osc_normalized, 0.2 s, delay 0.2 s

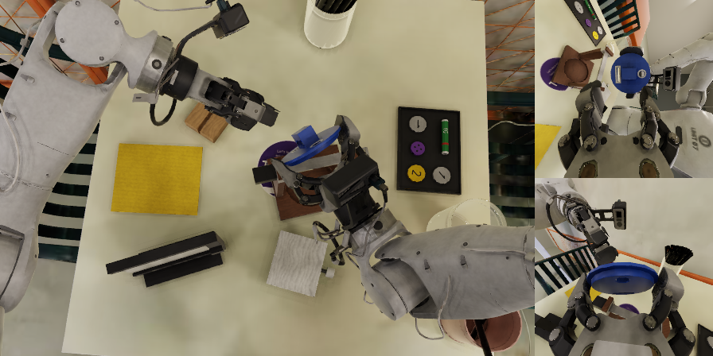R 434 -60 263, 78 62 9, 62 -78 -3, 110. L 456 3 279, -21 -89 -42, -36 -33 87, 61. Camera 215 -20 915, 23 2 -97, 7 -100 0

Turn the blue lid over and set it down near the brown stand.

[-0.007, 0.015, -0.002, 0.004, -0.051, 0.017, -0.16, -0.023, -0.038, 0.024, -0.046, 0.023, -0.035, 0.00]
